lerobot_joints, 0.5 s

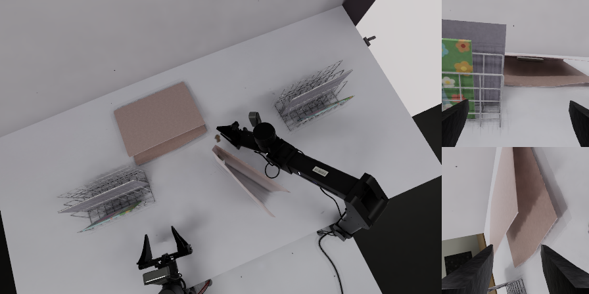R joints 24 110 69 19 -17 84, 478 -28 100, 68 64 -36, -28 -24 -93, 41. L joints -1 2 0 0 4 -4, 240 285 117, 99 -10 -2, -10 -99 8, 88. Camera 253 68 922, 21 -8 -97, -39 -92 0
{"right_j1.pos": 23.9, "right_j2.pos": 110.2, "right_j3.pos": 69.0, "right_j4.pos": 18.5, "right_j5.pos": -16.8, "right_j6.pos": 83.6, "right_grip.pos": 47, "left_j1.pos": -1.5, "left_j2.pos": 1.7, "left_j3.pos": -0.1, "left_j4.pos": 0.0, "left_j5.pos": 4.2, "left_j6.pos": -4.2, "left_grip.pos": 100}

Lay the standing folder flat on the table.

{"right_j1.pos": 16.8, "right_j2.pos": 79.7, "right_j3.pos": 45.9, "right_j4.pos": 7.9, "right_j5.pos": -18.0, "right_j6.pos": 58.0, "right_grip.pos": 48, "left_j1.pos": -1.5, "left_j2.pos": 1.7, "left_j3.pos": -0.1, "left_j4.pos": 0.0, "left_j5.pos": 4.2, "left_j6.pos": -4.2, "left_grip.pos": 100}
